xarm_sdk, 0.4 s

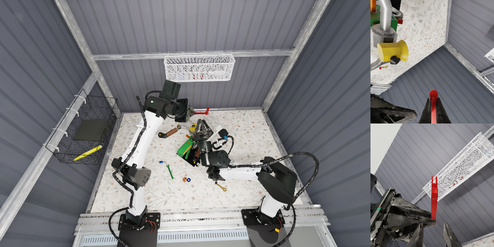R 336 -9 356, 89 9 44, 38 -67 -64, 26. L 387 26 361, 38 -66 -65, 80 -12 59, 7. Camera -118 74 898, 64 -1 -77, -3 -100 -1
right.set_servo_cartesian([336.5, -8.6, 355.8, -55.4, -39.3, -107.9])
right.set_gripper_position(242)
left.set_servo_cartesian([387.2, 26.3, 360.8, 137.4, 28.7, 57.8])
left.set_gripper_position(64)

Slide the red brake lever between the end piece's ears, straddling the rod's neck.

right.set_servo_cartesian([354.2, -5.6, 362.5, -55.3, -39.3, -108.4])
right.set_gripper_position(231)
left.set_gripper_position(0)
